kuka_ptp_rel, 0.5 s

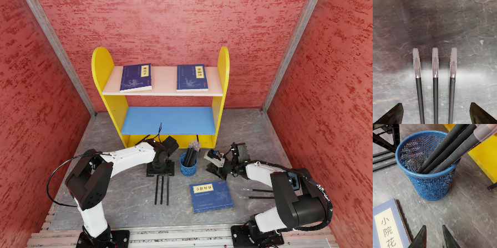R joints 10 84 31 -3 -44 -42, 276 -141 72, 29 74 -60, 92 -39 -4, 19. L joints -42 106 72 -52 -4 -42, 262 86 55, 8 1 -100, 0 -100 -1, 79. Camera -125 -22 855, 66 -2 -75, -3 -100 0

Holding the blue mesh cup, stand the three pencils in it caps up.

R: PTP_REL {A1 -0.05, A2 0.19, A3 -0.03, A4 0.28, A5 -0.10, A6 -0.20}
R: GRIP(19.0)
L: PTP_REL {A1 -0.01, A2 0.08, A3 0.05, A4 0.00, A5 0.01, A6 0.00}
L: GRIP(79.7)
